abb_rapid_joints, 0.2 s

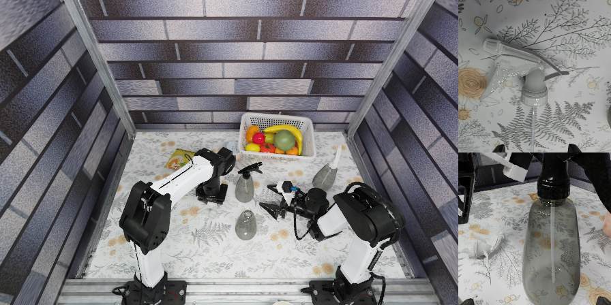R joints 19 105 20 76 -45 -4, 303 -82 106, 44 89 -13, 89 -45 -4, 84. L joints -34 106 84 -72 1 -21, 277 124 107, -4 2 -100, -21 -98 -1, 46. Camera -121 66 884, 63 0 -77, 0 -100 0
T_ROB_R: MoveAbsJ [18.8,105.4,19.8,75.7,-45.5,-4.5], vmax, fine, tool0;
T_ROB_R: g_MoveTo 83.6;
T_ROB_L: MoveAbsJ [-33.6,105.5,84.5,-71.8,0.9,-21.0], vmax, fine, tool0;
T_ROB_L: g_MoveTo 45.6;

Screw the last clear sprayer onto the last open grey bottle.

T_ROB_R: MoveAbsJ [14.5,100.9,17.7,72.7,-59.9,-8.2], vmax, fine, tool0;
T_ROB_R: g_MoveTo 84.5;
T_ROB_L: g_MoveTo 46.3;
